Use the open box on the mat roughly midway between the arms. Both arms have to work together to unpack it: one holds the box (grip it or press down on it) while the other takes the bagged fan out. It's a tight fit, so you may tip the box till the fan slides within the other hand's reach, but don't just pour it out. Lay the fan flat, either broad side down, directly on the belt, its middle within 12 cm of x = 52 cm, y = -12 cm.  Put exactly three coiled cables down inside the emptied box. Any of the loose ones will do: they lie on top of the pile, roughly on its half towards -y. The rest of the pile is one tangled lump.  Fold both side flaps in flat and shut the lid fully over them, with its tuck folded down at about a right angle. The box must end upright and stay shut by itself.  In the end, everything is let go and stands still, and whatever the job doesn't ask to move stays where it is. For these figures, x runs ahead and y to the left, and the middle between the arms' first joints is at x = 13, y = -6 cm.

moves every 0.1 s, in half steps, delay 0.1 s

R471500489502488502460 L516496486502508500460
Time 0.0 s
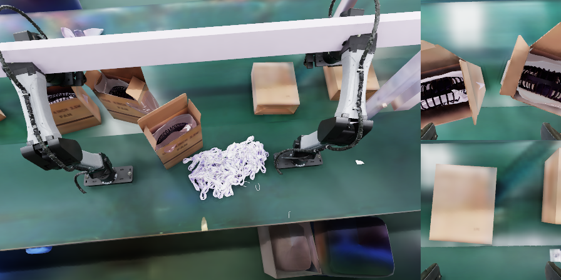C567 R593682405496589546599500510093 L372682385496589545600501507093

R442500480502476504460 L533494473506514499460
R426498474504470504460 L544492464506520499472
R419492469505466507460 L555486457510524497492
R417494467505464509460 L559484456510528497495
R421496470505466509474 L557492456507526495500
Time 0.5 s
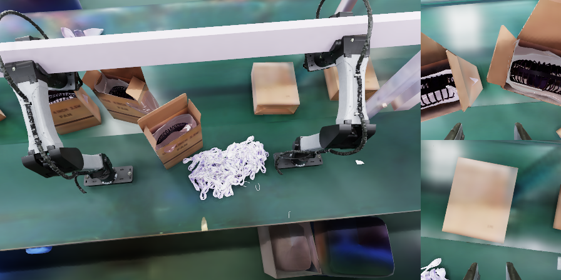C567 R580682401486588545596501528008 L378681380499587550600502499046

R417498469503466508492 L559492456505528494500
R415496469505464509500 L559494454505528494500
R418496473505466509500 L559496454505528494500
R418494475507468511500 L560496450505528494500
R416492477507468511500 L560496450505528494500
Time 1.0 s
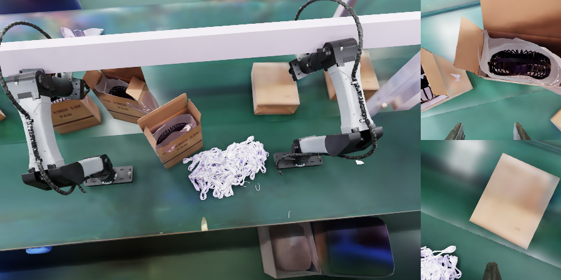C567 R564682394473587540586503551000 L387678372507584555599502484046

R418490479507470511500 L557496454503526494500
R418490479507470511500 L557498452503526494500
R414490479507468513500 L557498452503526494500
R418492479507470513500 L553498451503524494500
R416492481507470513500 L551496451503522494500
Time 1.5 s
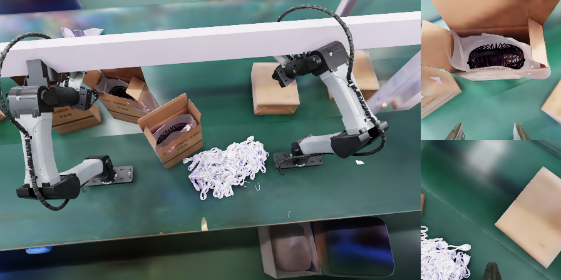C567 R548682388461585534571505570000 L398676365518580557594503467046

R412492481507468513500 L549498451503520494500
R413494483505470511500 L545498454502516496500
R409494482505468511500 L541500456500514498500
R408492480505466513500 L539498458502512498500
R412488481505468513500 L530498459502510498500
